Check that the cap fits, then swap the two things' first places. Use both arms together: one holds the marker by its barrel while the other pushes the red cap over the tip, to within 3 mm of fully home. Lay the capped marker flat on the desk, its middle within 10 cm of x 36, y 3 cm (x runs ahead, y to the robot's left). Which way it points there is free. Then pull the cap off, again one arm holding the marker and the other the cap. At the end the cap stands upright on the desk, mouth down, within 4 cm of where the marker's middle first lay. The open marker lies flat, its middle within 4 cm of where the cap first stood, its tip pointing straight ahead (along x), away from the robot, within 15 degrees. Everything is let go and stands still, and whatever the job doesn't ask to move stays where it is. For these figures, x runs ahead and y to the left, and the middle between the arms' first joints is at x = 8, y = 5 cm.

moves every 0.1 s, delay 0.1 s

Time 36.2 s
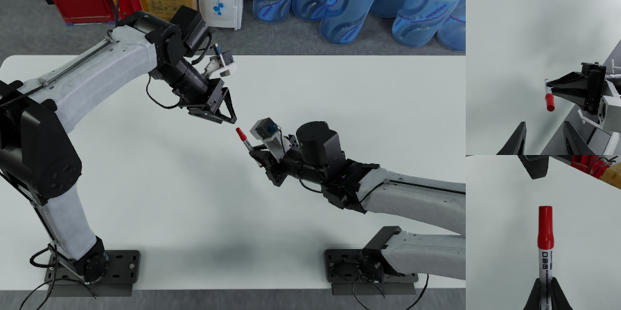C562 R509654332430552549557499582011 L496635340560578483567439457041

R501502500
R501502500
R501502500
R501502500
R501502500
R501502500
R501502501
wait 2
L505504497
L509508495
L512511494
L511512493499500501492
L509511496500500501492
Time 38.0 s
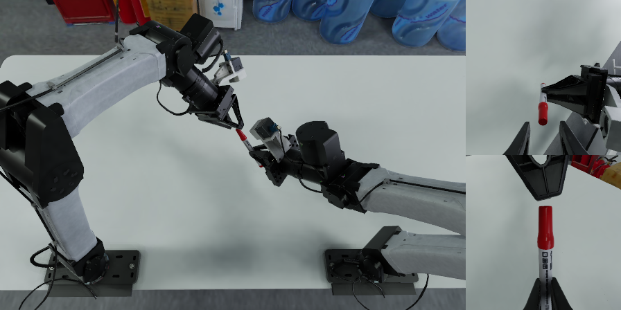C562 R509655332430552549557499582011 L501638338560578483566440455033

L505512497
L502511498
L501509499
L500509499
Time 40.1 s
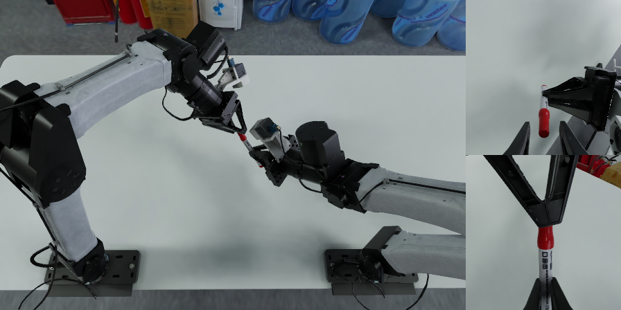C562 R509655332430552549557499582011 L502641337559579483567440456023

L500500500500500500487
L501499500500500499488
L501499500500500499488
hold
R502503498 L497493503
R505506497 L493486505
R507509495 L489480508
R508513493 L486474508
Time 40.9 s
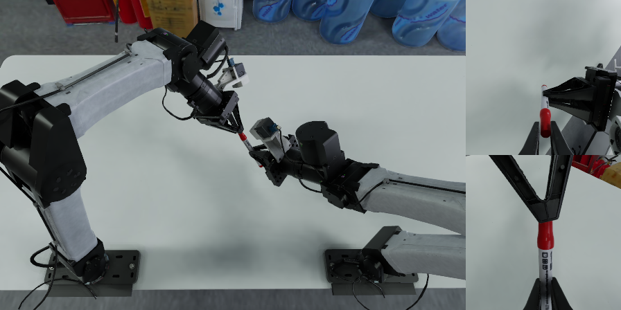C562 R509654332430551549557499582011 L502640337559579483567440456013

R509516492 L487478507
R510519490497499497490 L489483504
R506511493 L495490500
R504508494 L498492498
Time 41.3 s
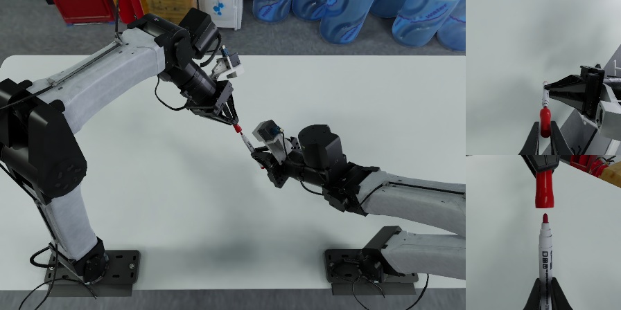C562 R510656332430551550558500582011 L499636340559579483568440457013

R503508494 L499492499
R503508494 L499492499
R502506494 L499493500
R500502496 L499494501
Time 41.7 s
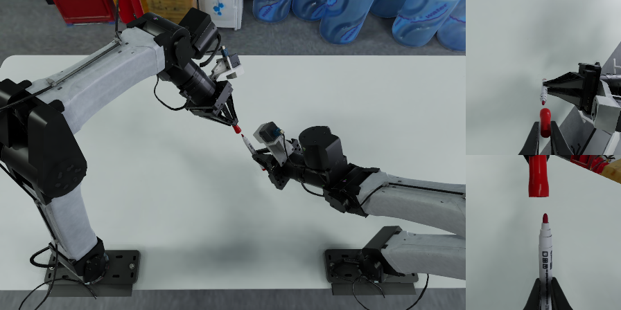C562 R511658331430552549558500582011 L499636339559579482567440456013

L499495502
R499498500 L499496501
R499498500 L500497501
R500498500
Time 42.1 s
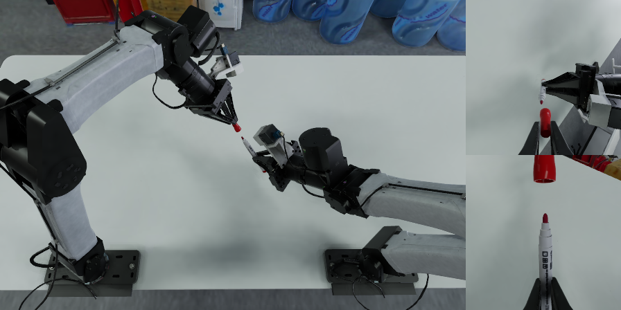C562 R511658330430553548556500583011 L499635339560578482566439456013

hold
hold
R505499499498503499490 L488502503501500502490
R510499498495506498490 L476505507503500504490
R519500496490511495490 L454510512505500507490
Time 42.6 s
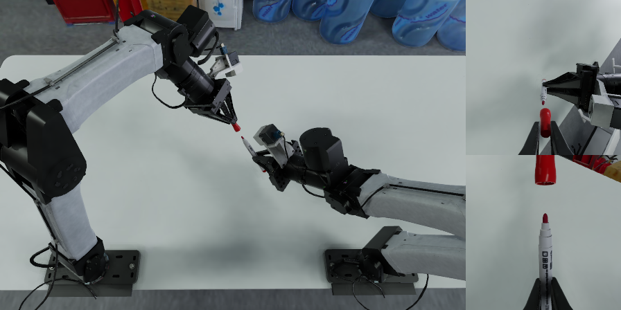C562 R511657330429552548556500583011 L498635340560578482566440456013

R526504495485516492490 L438515515507500510490
R533506494480520489490 L425519515508501513490
R536505495478523487490 L420521514509502515490
R539507493477524486490 L420522513509504516490
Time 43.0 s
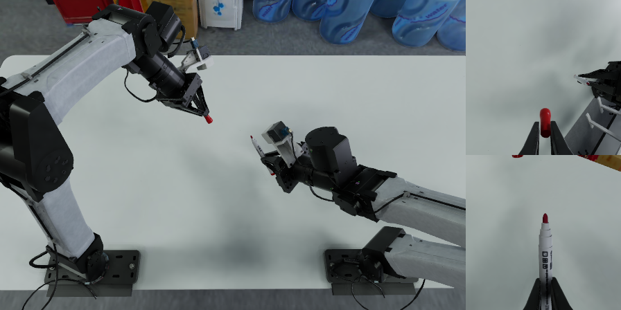C562 R517655328437559550565505576011 L480638347555583489572446455013

R542510490476525486490 L419523512509505517490
R545513488475525485490 L419523513509505517490
R547512488475526485490 L419523512508505517490
R547511487476525485490 L419523512508505517490
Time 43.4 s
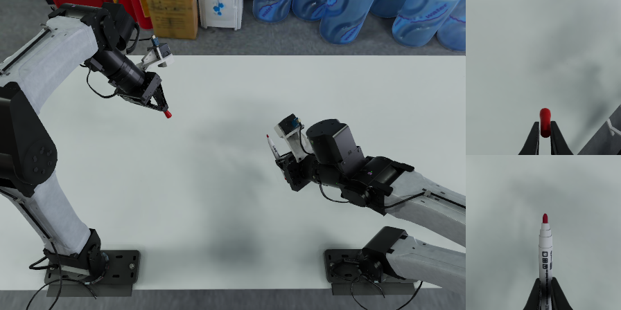C562 R526656327454575548580511560011 L454643354544590498578460452013

R547512485476525485490 L420523512508506517490
R549515483476524485490 L420525513507506517490
R549518482476524485490 L421527516507505517490
R550518482476524485490 L421531518506505517490
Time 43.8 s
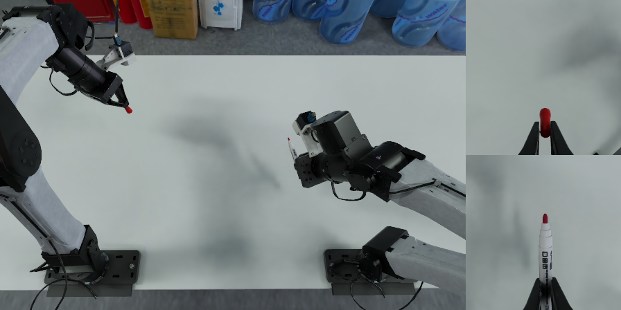C562 R538658325472588539592512538011 L429647359532594508582476448013

R549517481477523485490 L421533520505505516490
R547516482478522486490 L424534520505505516490
R545515482479521486490 L427532521506505515490
R534521484483516488490 L449536516505504512490
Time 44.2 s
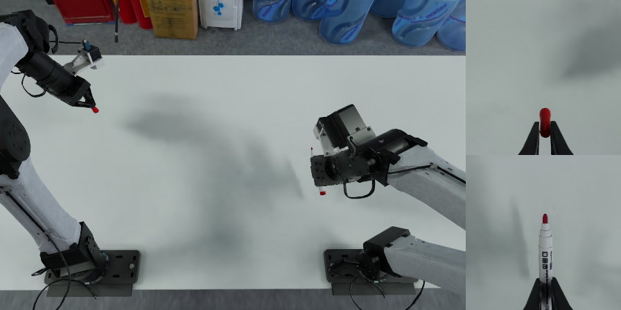C562 R551664321489596524599508515011 L405655365520597513584490447013

R524527487488511491490 L468541512503504509490
R515525490492506493490 L485540507501503506490
R512523491494504494490 L494540502498503504490
R509516495497503495490 L497533501498502503490
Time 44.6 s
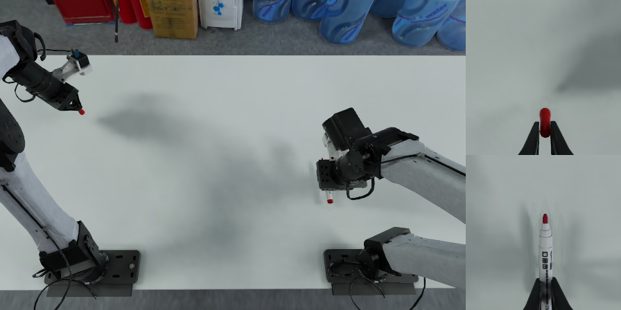C562 R557671319496599514600503505011 L394663368514597518583498445013

R508513497498503496490 L498528500498501503490
R508510497498503496490 L498522498497500503490
R508507496497503495490 L499519497497500502490
R508504495497503495490 L499518496496500502490
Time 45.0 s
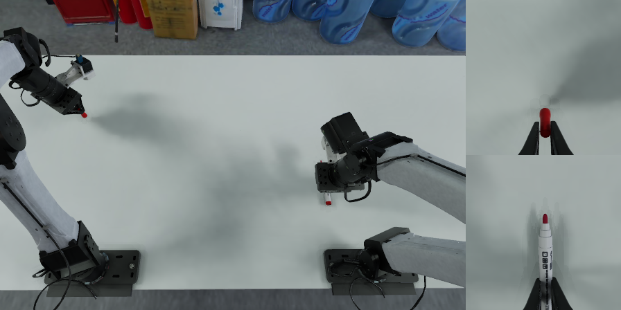C562 R557674319496599515600503505011 L394667369513597519583500444013

R508504494496503495490 L500517495496500501490
R509504493496503495490 L500517494495500501490
R509504493496502495490 L501517493495500501490
R508502494497502496490 L501515493495500501490
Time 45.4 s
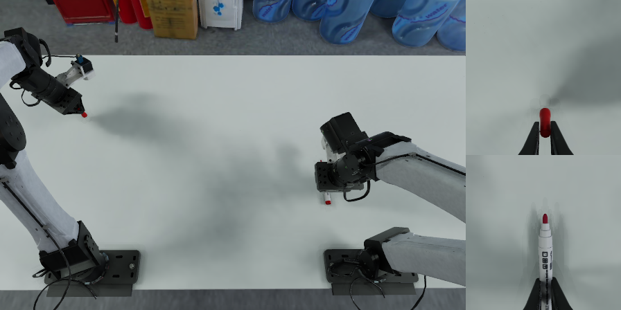C562 R557675320497599515600503504011 L393668369513597519583500444013

R506501494497501497490 L501509495497500501490
R504501495498501498490 L501503499
R503501496 L501499501
R501501498
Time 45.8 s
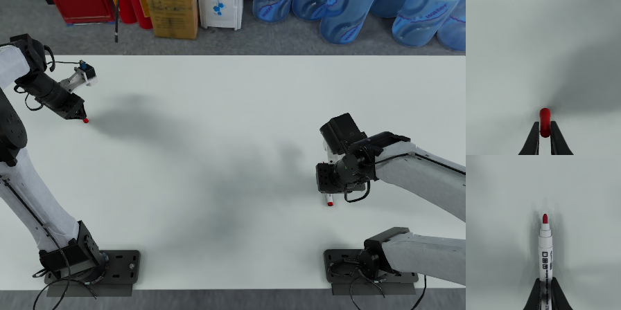C562 R558675319500599514600500502011 L393671367512598516583499444013

hold
hold
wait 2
R500500499499500500514 L500499501501500500514
R500499499500500500508 L500498501501500500507
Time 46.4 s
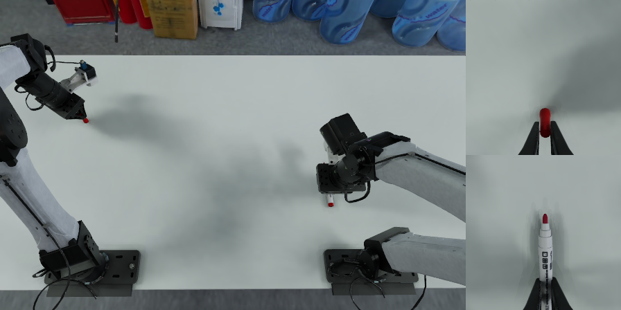C562 R559675318500599513600499502012 L393671367512598515583499444014

R499497499500500500509 L500497500501500500508
R499495500 L499494500
R500487501500500500525 L499486499500499499524
R500479503501500500524 L499478500500499499523
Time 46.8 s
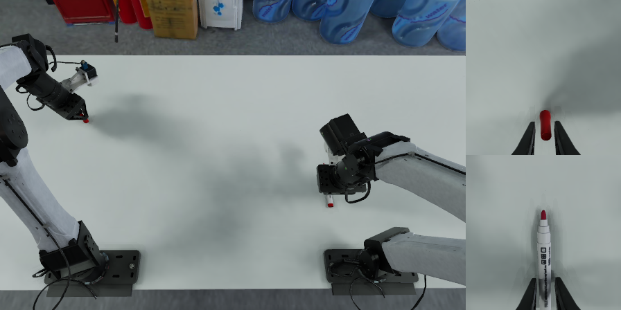C562 R559676317501599511600499502026 L394672368511598516582500443027

R498463505502500501513 L499461501500499500512
R497450507503499501500 L499448501
R498446505 L500443499
R500449500 L501442494
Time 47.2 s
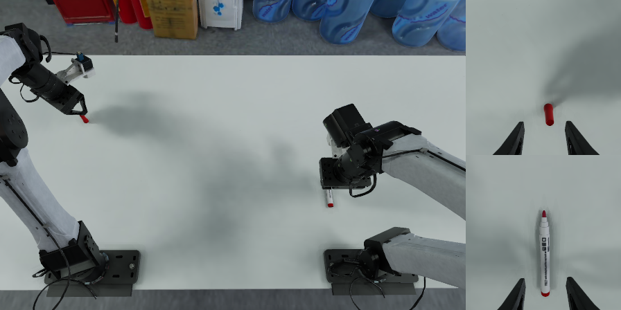C562 R558666319500599513600499502044 L393664370511598516582500443045

R502467495 L501457491
R503481494 L502471490
R502491495 L502483489
R501493499 L501487492
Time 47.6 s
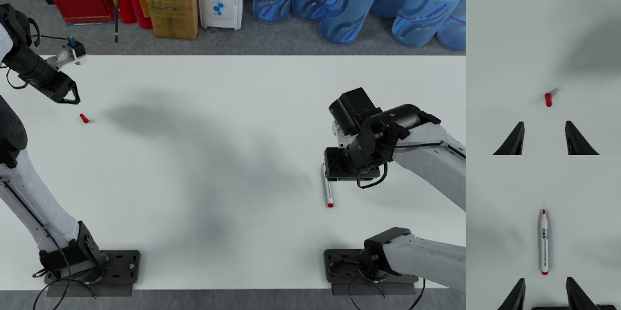C562 R559657318501599511600499502044 L393655370511598516582500443045

R499492502 L500486496
R499492504503500501500 L499486497
R498492505503500501500 L499486499
R499494504503500501500 L498488500
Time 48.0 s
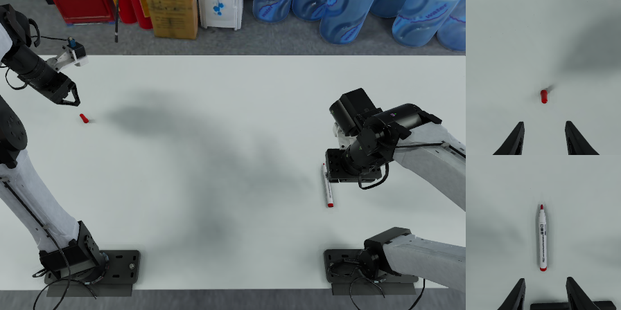C562 R559657318501599511600498502044 L394654368512598514582498443045

R499497503 L498493500
L498499500
L499502500
L499502500
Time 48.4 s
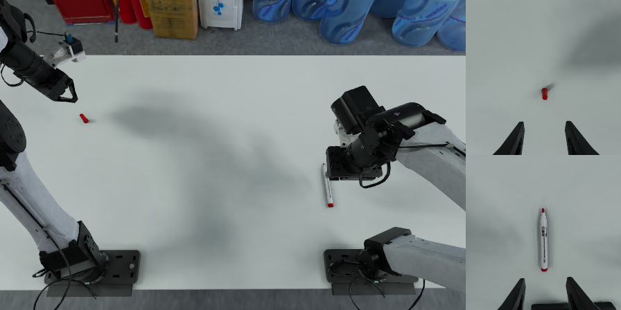C562 R559655318501599512600499502044 L394651368511598516583500444045

L499502500
L500502500
L500502500
L500502500
